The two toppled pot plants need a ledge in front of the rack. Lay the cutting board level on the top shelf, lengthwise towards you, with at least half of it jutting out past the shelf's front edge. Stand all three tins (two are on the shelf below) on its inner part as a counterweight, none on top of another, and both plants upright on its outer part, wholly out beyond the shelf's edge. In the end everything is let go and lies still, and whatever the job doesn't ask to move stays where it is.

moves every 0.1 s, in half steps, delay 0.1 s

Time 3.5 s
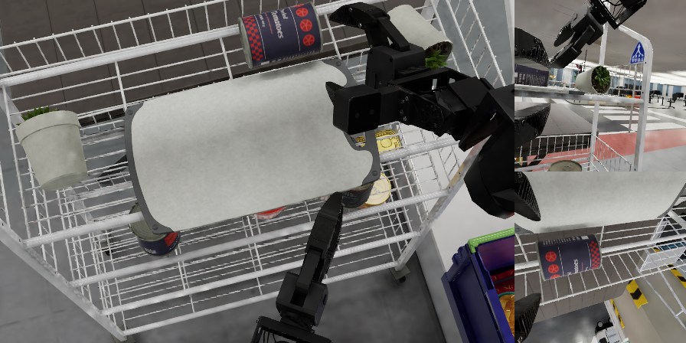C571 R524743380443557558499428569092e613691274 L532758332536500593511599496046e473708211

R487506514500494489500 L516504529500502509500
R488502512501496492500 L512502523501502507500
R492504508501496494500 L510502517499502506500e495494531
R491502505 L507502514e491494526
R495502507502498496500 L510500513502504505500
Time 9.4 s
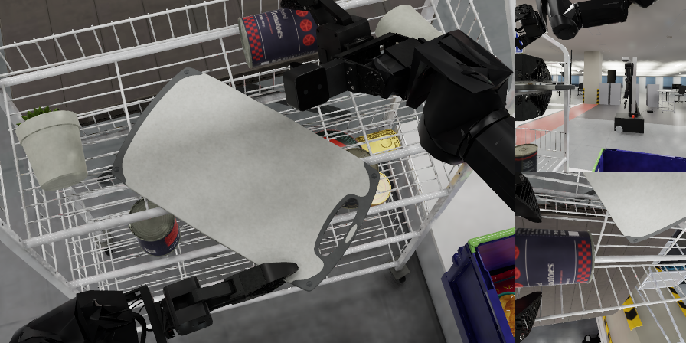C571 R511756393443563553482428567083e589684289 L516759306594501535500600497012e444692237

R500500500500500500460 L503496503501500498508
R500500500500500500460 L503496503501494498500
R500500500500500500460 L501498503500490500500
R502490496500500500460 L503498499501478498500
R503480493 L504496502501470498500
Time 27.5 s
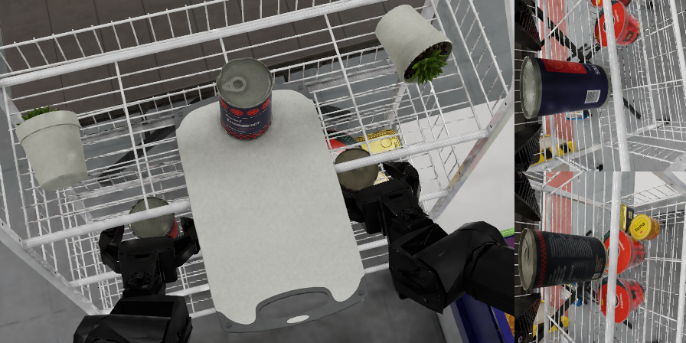C571 R543811359479573565405501468091e592696275 L461810339491573567401499488092e460697239

R496498500 L498498504
hold
hold
hold
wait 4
R500500500498502499460 L500500500501500498460
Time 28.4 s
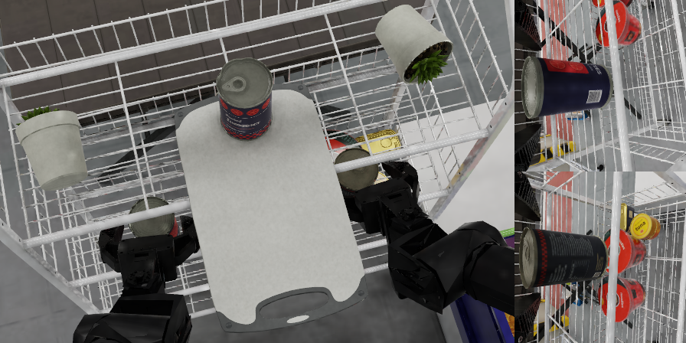C571 R543811359479573565405501468091e592696275 L461810340491573568401500488092e460696240

R500500500498502499460 L500500500501500498460
R500500500499500502460 L499500497500500500460
R501500498499500502460 L499502497500500500460
R500500500500500500460 L500500500500500500460
R500500500500500500460 L500500500500500500460
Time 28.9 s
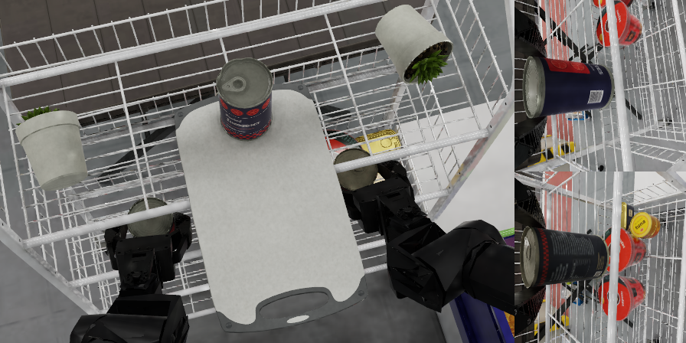C571 R542810359478573564405500468074e592696275 L460810340492573568401500488073e459696239

R500500500500500500460 L498500499500500500460
hold
hold
hold
R501492498 L499492497
R501484498 L499484497
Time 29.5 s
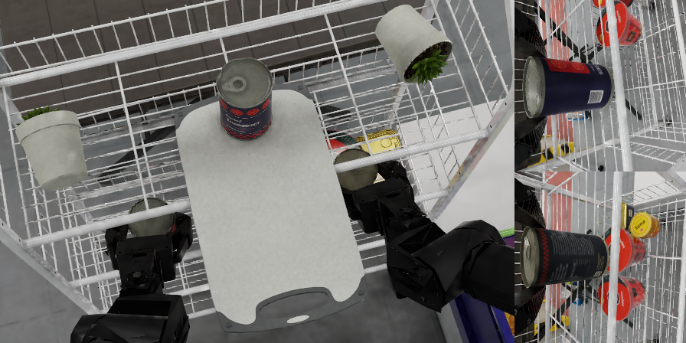C571 R542810359479574564405500468074e594695275 L460809340492573568401500488073e457696238

R513464486 L505464483
R525450474 L510448467
R539440450 L512438438
R550436430 L514434417
R556434417 L517432401
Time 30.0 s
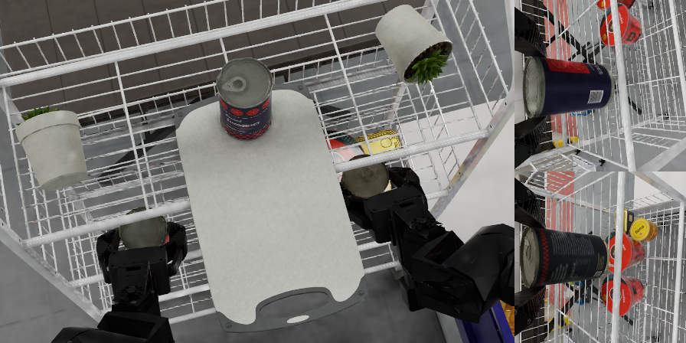C571 R546799351479573564405500468074e611690275 L459798331490573568401499487073e440693228

R556434415 L518432399
R548424429500496500490 L517422416500506496490
R541416441500492500490 L516412433500510496490
R526396470502486501490 L509392465501514498490
R514386489500482500490 L509384484501518498490
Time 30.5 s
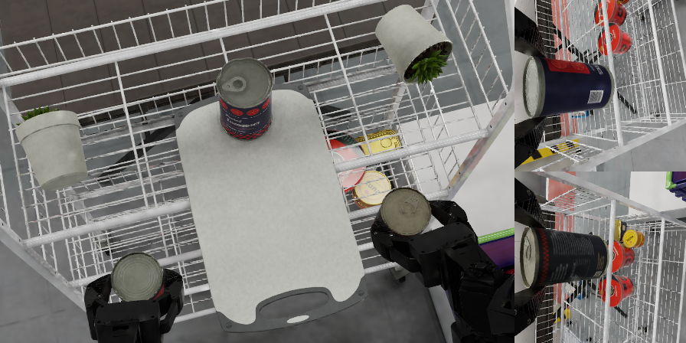C571 R557781333476574563407500464074e635677269 L461780309494574567400500491073e420682211

R505372509502480501490 L503368508503520499490
R502364516504480502490 L502362516503520499490
R503366514502480501490 L502360516503520499490
R501366513502478501490 L502360516504520500490
R495372517504478502490 L504370521504520500490e477446488
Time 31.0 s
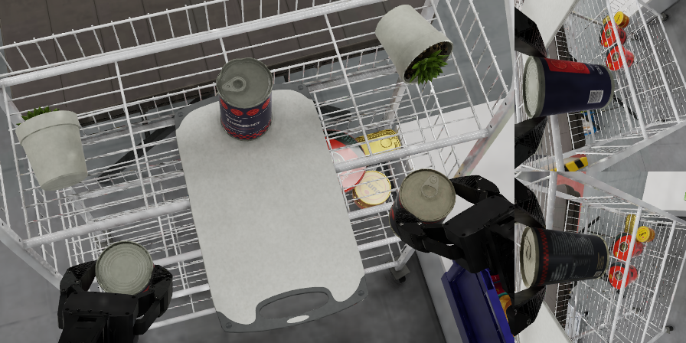C571 R558752331465575555415499447074e648657269 L462750308506575565400501508073e409665207

R493378521504480502490 L509378526504520500490e484458497
R470414528502480501490 L523412543503518499490
R451442538504480502490 L536444557503518499490
R455468528503488503490 L531468548503512499490
R450486529502490501490 L529486548503510499490
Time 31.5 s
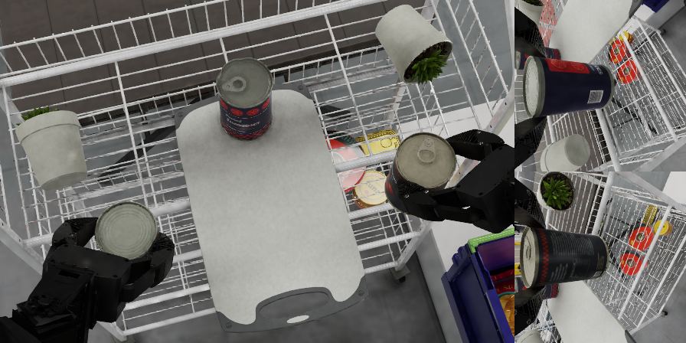C571 R551732335455575548426498433074e650647271 L467731315518575563403502525073e407659211

R443504532500488500490 L537502555502510501490
R425502537501488503490 L546506564503512499490
R448500530503492503490 L535502544501510498490
R447500527503490503490 L531504544500508500490
R441506531500490500490 L538508554500510500490
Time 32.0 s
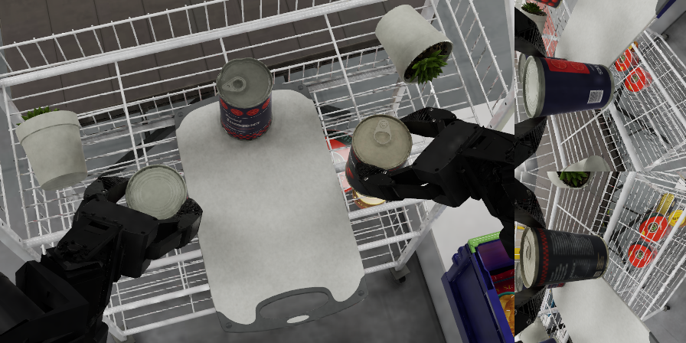C571 R539733341450575543433499426074e641656279 L475732327523575562406502533073e412664223

R426506535499488502490 L549508563501512498490
R442502527501490503490 L535502546500508500490
R455502524501492503490 L526502540500506500490
R458506521499492502490 L527502538500508500490
R458502521502494501490 L526502535502508501490
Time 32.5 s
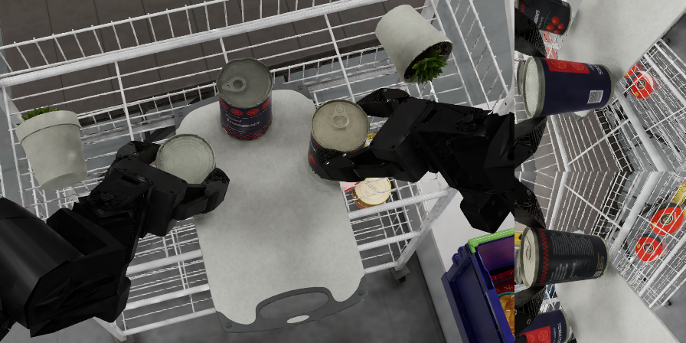C571 R526736347447575538440498420074e631662287 L484735338528576559409503540073e418667235

R466500518502494501490 L522500529503506499490e522510525
R472500514 L517500525
R479500513500498500490 L515498520501502498490
R483498510499498502490 L513498515
R483496510501496503490 L511496516500504500490
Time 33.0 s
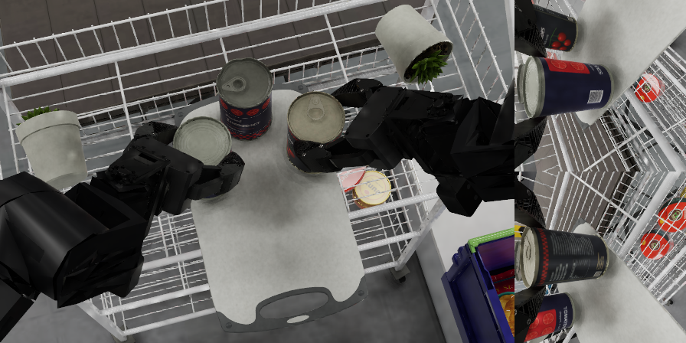C571 R519737349445576536443498418074e625664290 L488736344531576558410503544073e423669241

R484498511 L511498514
R483498510 L511496516
R483498510500498500490 L511496516502502501490
R488496508 L509496510
R495494507 L504494506
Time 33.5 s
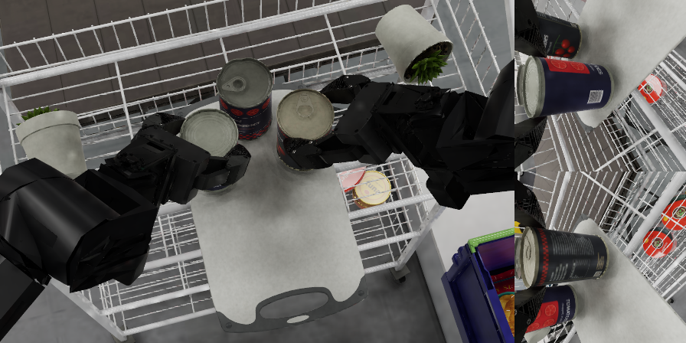C571 R516738351444576535445498417074e622665292 L491737346531576557411503545073e425669244

R498494504 L501494503
R498494504 L503494503
R498494504 L503494503
R498494504 L503494503
R498494504 L503494503
R498496504 L504494502
R498496504 L502496501
R498496504 L502496501
R498498504 L502496501
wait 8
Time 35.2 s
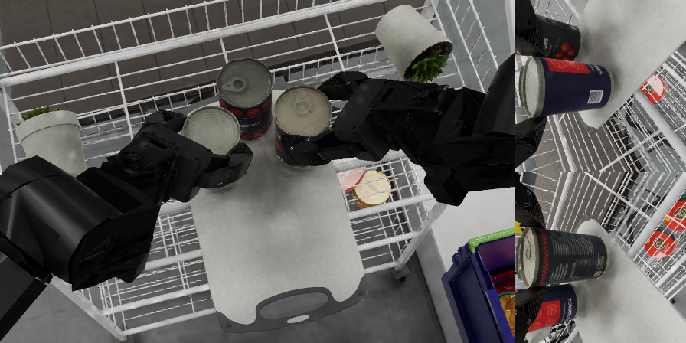C571 R515737352444575535445498416074e621665292 L491737347532576557411502546073e426669244

R503506499 L500506500
R503512499 L500512500
R503512497 L500512500
R503514497 L502518496
R502516496 L503520497
R504516495 L502518494
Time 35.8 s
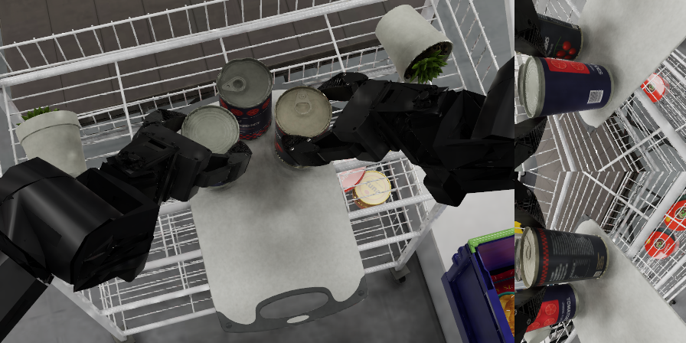C571 R515739352444575535445498417074e621666292 L491738348531575558411502546073e426669244

R502510494 L502512494
R502504496 L503506497
R501504498 L503506497
R501504498 L502506496
R501502498 L502506496
R502502496 L502506496
R502502496 L501506498
R501502498 L501506498
R501502498 L501504498
R502502496 L501504498
R502502496 L501504498
R501502498 L501504498
R501502498 L501504498
R502502496500498500518 L501504498498500499519
R502502496500498500518 L501504498498500499519
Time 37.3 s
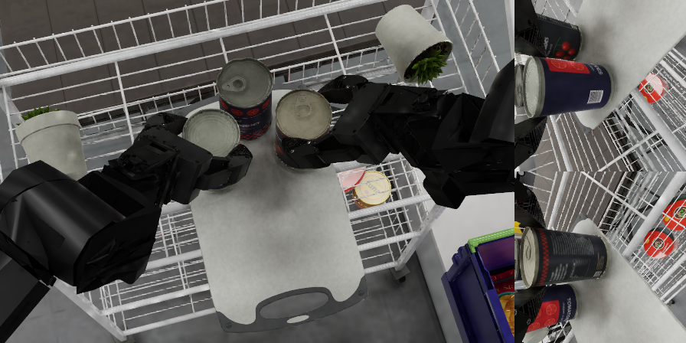C571 R515740352444575535445498416074e621666292 L491739347532576557411502546073e426670244

R503504499500500500516 L501502498498500499517
R508508497498500499510 L500504496498500499511
R512504492 L496496489498500499505
R520500489 L492490483
R528490486500502496500 L478480475497498503500
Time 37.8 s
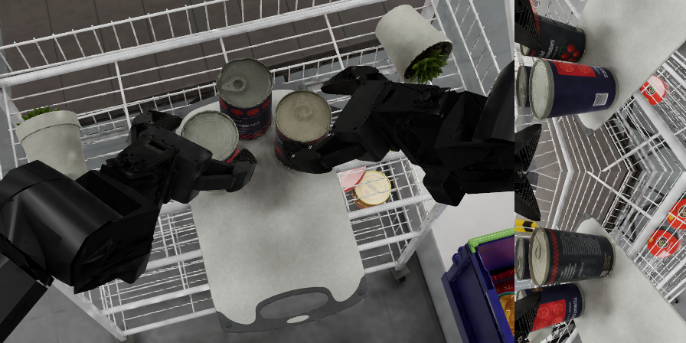C571 R515738352442574535446497416092e622665291 L491738347533575558411504546092e425669243

R536484487498502495500 L467470470496494505500
R544480495496504494500 L450468478493486506500
R552478505498508490500 L439476484489480506500
R559482519497512488500 L431486494485472509500
R562486527496514485500 L423494501484468511500
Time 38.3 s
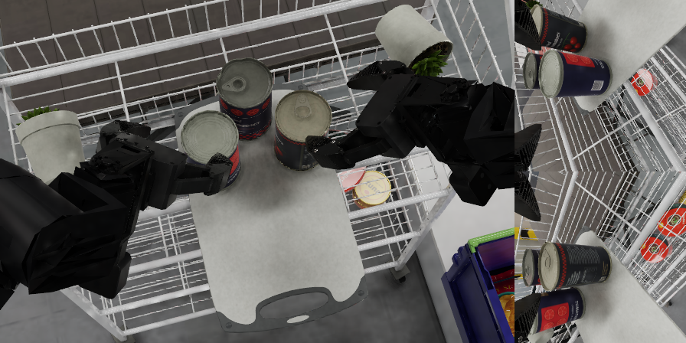C571 R523732352447577536442499419091e627662291 L480731342522580556406502534092e421666241

R543494521496510489500 L455498504491482507500
R543500525497512488500 L455502502489482506500
R557506536495516482500 L444504499486476507500
R545502533495514487500 L451502503489480506500
R542508534495514487500 L454508502489478506500
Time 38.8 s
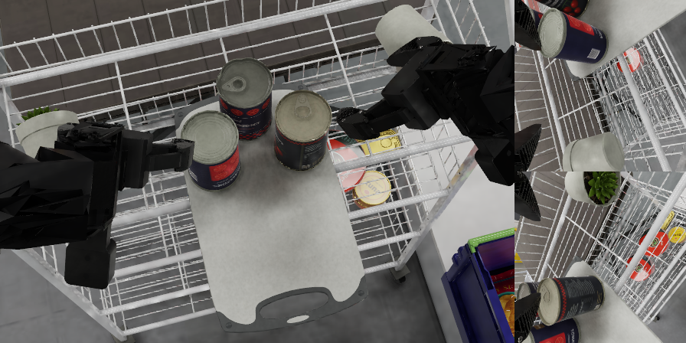C571 R535730360461583540433503426091e626658293 L466730343506586551401499513092e423665244

R551520538492516483500 L445516500486474507500
R541516531495512487500 L456516501489480506500
R540522528495514487500 L456520501489480506500
R551534533493516482500 L450528500486474507500
R542530525493512486500 L457526499488480508500
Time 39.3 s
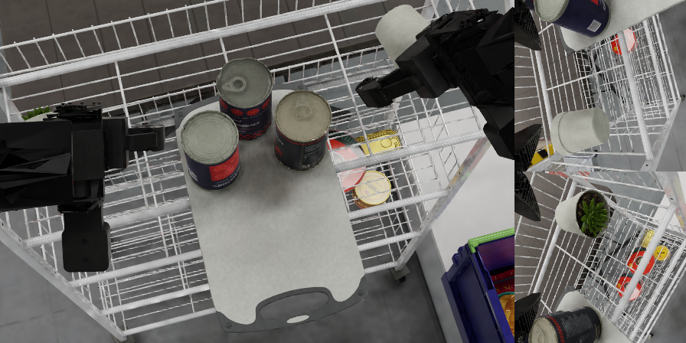C571 R546733369476588541424509435091e620657296 L454733344491590542400494493092e426664248

R536528522495512487500 L460528498489480506500
R540530524494514484500 L455528498487478505500
R535530520493512486500 L456528496487480505500
R528524516495508491500 L466520498491484507500
R528522512495508491500 L472518499491486505500
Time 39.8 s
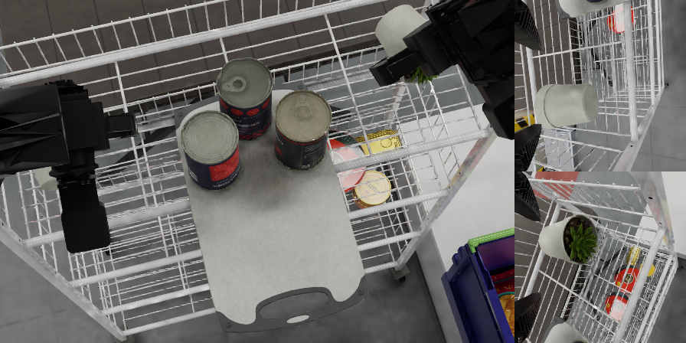C571 R554738377489591539418514444091e613657300 L443739345480593531404487476092e430664253

R524520506495506491500 L479516498492490503500
R518518504497504492500 L480514496494492504500
R516516503496504494500 L483512495494492504500
R513514499498502495500 L489510495495496502500
R513512499498502495500 L491508496496496500500
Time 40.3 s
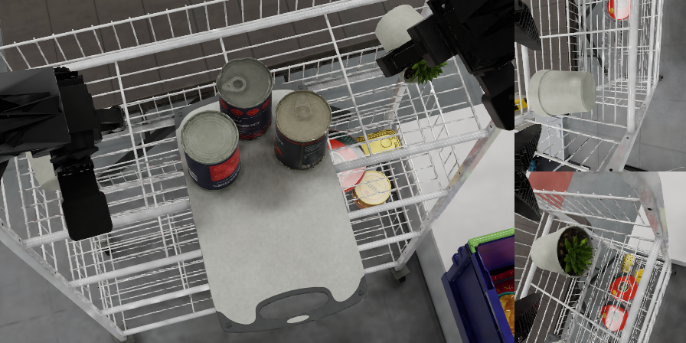C571 R558740380495592538416517448091e609657302 L439741345475594525407483468092e433663256

R515514500498502495500 L489508495497496501500
R517516501496502494500 L489510495497494503500
R513514499496502494500 L491510496495496502500
R509510495 L495508496
R507508494 L497502497
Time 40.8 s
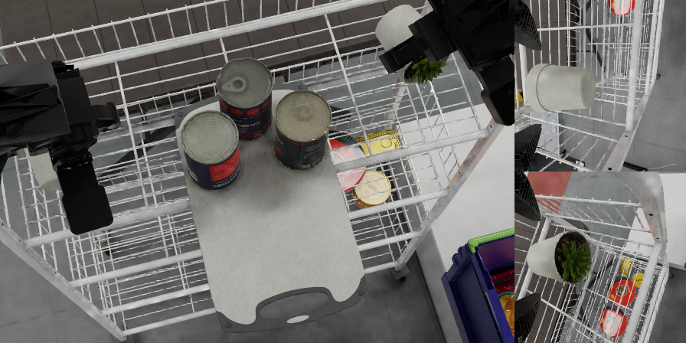C571 R559741382498593538416519449091e606657302 L436742345473594522408482464092e435663257

R508508492 L500504496
R508508492 L501504494
R508508492 L501504494
R508508492 L501504494
R508508492 L499506493
R508508492 L501506494
R504506495 L500506496
R503504497 L500506496
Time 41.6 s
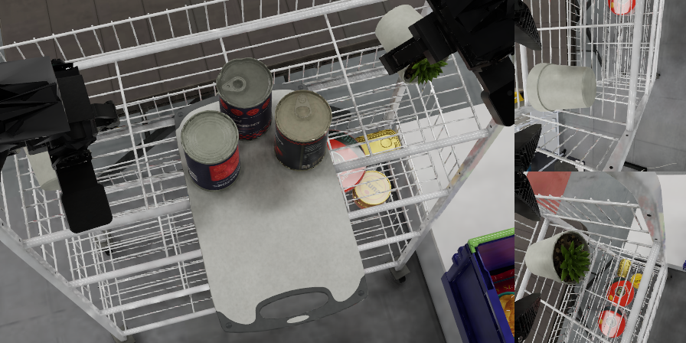C571 R560742381499593537416519449091e606657303 L436742345473594522408482464092e435662258

R503502497 L500504496
L500504496
L500504496
L500504496
L500504496
L500504496
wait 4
R498510504 L497508501
R499518506 L494518504
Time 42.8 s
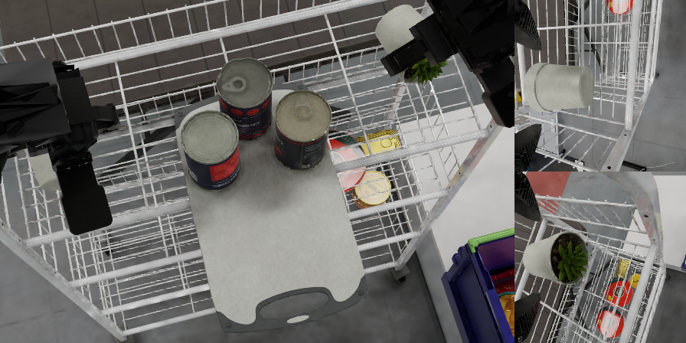C571 R560743381499593537416519449091e606657302 L436743345473594521408481465092e436663258

R497536512 L488536508
R495544515 L486542511
R496536509 L487532510
R496530509498498499500 L490524509
R495528511 L491522511
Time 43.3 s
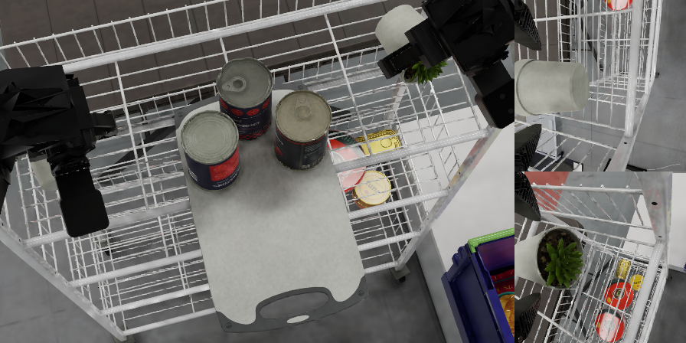C571 R560750384499593537416519449091e602659303 L434752346473594521408481465092e439663260

R496524509 L492522509
R496518509 L492516508
R497514507 L493512506
R496510505 L495508507
R496510505 L495508507
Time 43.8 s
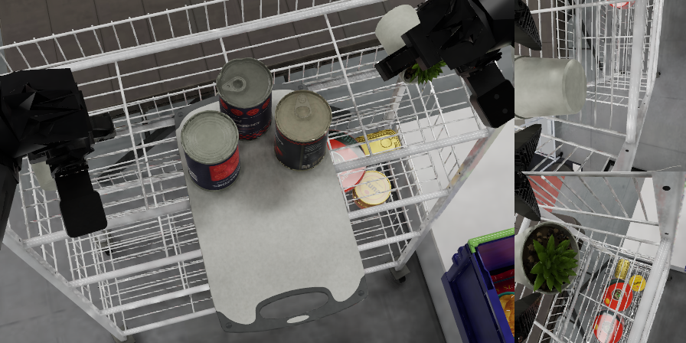C571 R560756386499593536416519448091e598660303 L433757347473594521408481465092e442663262

R497512507 L494508508
R497514507 L495510507
R496508505 L497504507
R495502502 L498500506
R497498503 L498496506
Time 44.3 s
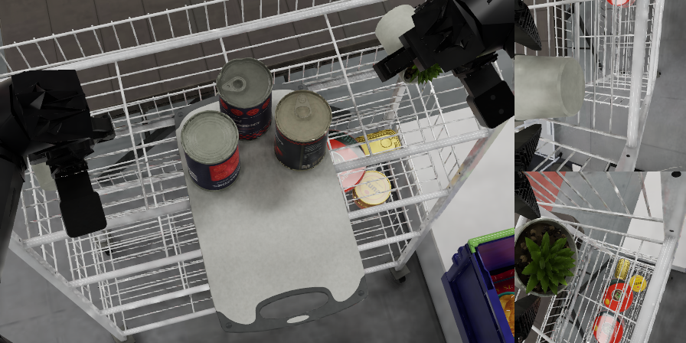C571 R560758386499593536416519448091e595660304 L432759348473594520408481465092e445663264

L498496504
L498496504
L498498504
L498498504
L498498504
L498498504
L498498504
L501496503
L501496503
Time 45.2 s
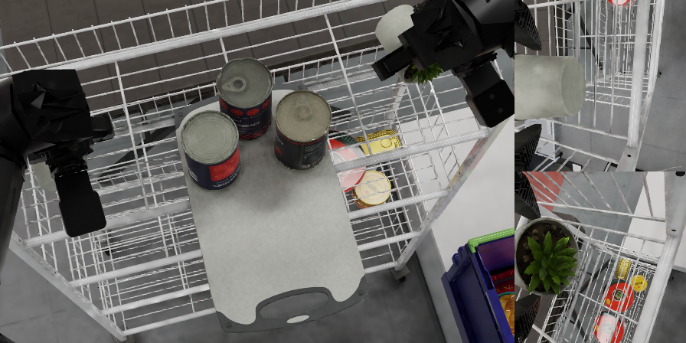C571 R560758387499593536417519448091e595660304 L432759348473594521408481465092e445663264

hold
hold
hold
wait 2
R500500500500498500460 L499500502502500501460
R501500498500498500460 L500500500502500501460
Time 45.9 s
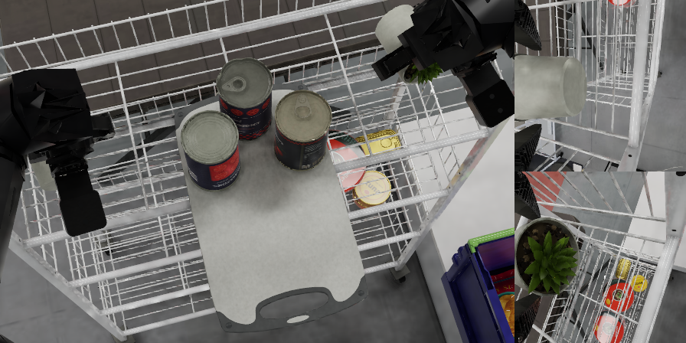C571 R560758387499593536417519448090e595660304 L432759348473594521408481465091e445663264

R501500498500500500460 L501502498500500500460
R503496497500502500460 L501502498500500500460
R503496499500502500460 L501502498500500500460
R500494500500500500460 L501502498498500499460
R502486501
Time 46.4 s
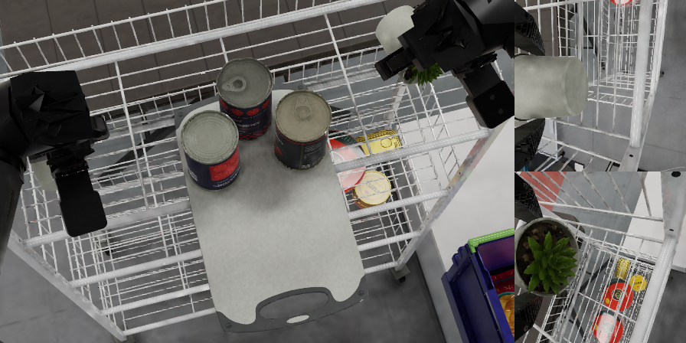C571 R560758386499593536417519448081e596660304 L432759348472594522408481464081e444663263

R502476501
R501458494498504504490
R501448487496506505490
R497450481492514508490 L502494496
R494458473489520510490 L502488496
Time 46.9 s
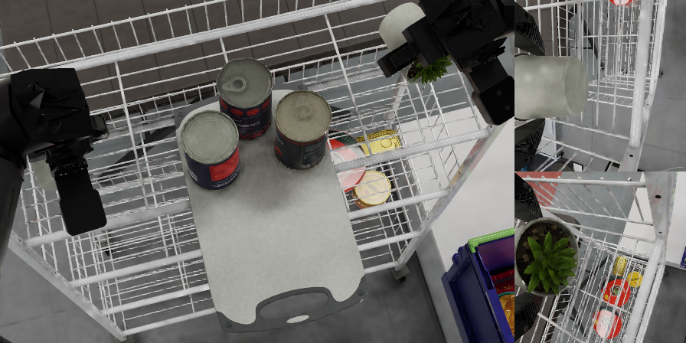C571 R560751383499594533415516450081e599658304 L432758348472594521408481465081e444663263

R487472464484526517490 L504476495503500499490
R491484461481530518490 L505468493504502500490
R492490459479532517490 L510464491507504499490
R490490458479530517490 L518462488510504498490
R487490459479530519490 L524464484517506496490
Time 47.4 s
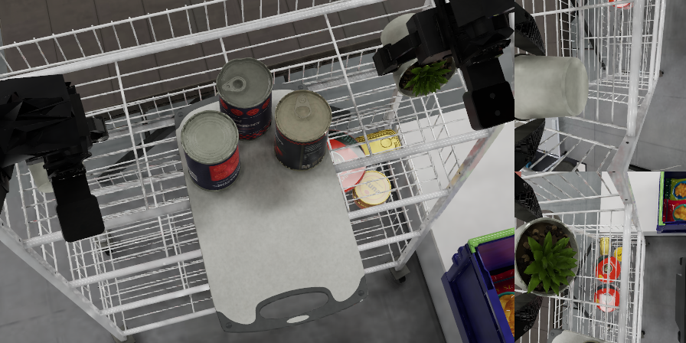C571 R556745373492598519404498471081e601659303 L433752346473593524408482466081e436664257

R487490459481532518490 L530468480519508497490
R492490459479532517490 L538476473521512496490
R489490456479530519490e538522477 L544480473526514496490
R490488458479532517490e542522474 L541482470526514496490
R495490456480530515490 L544482469526514496490
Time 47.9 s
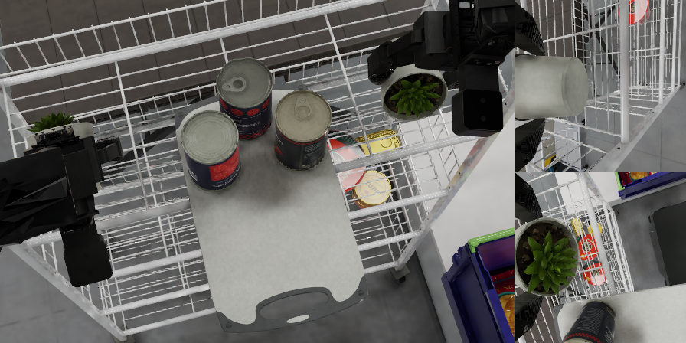C571 R552742363479598504402479501081e607665298 L441745341478587543405490471081e424670240

R491492455480528515490 L544482469526514496490
R492490457480530515490 L545484467526514496490
R490488458481530518490 L545482467526514496490
R491490457481530518490 L543482466526512496490
R491488455479530517490 L542482468526512496490
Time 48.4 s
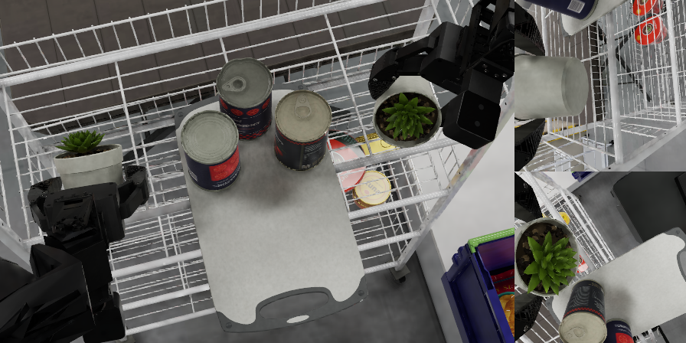C571 R548739352465593495411468532081e617672290 L451740334487575565402498482081e416672223

R489488454479530517490 L546484465526514496490
R491488457480528515490 L546486465524514495490
R491488455480528515490 L544486465524514495490
R489486456479530517490 L543486466524512495490
R489488456479530517490 L544486465524512495490
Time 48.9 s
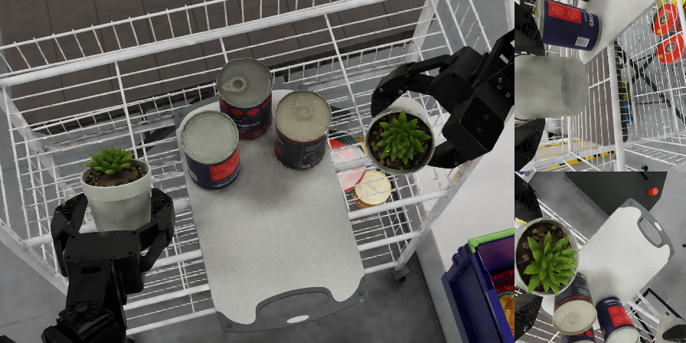C571 R545736341449585490429465561081e627676280 L462735327498557582400504494081e413672209

R485492459480530515490 L547490466524514495490
R483496460480528515490 L546494470524514495490
R477502464481528518490 L546502474524512495490
R472508468479530517490 L544508480526512496490
R468510469479530517490 L548514484524512495490
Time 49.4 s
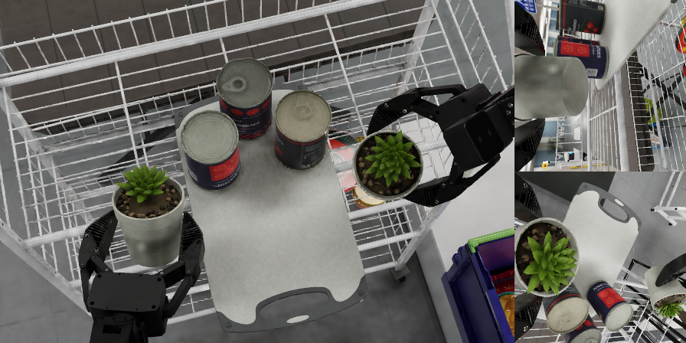C571 R540736332434574491454469583081e634679269 L473732321510536593401507508081e415675201

R463510471479528517490 L548516486524512495490
R462512468479528517490 L550518491524512495490
R463510471479528517490 L548522490524512495490
R461508470479528519490 L549520493526512496490
R462508472481528518490 L546520494525512498490
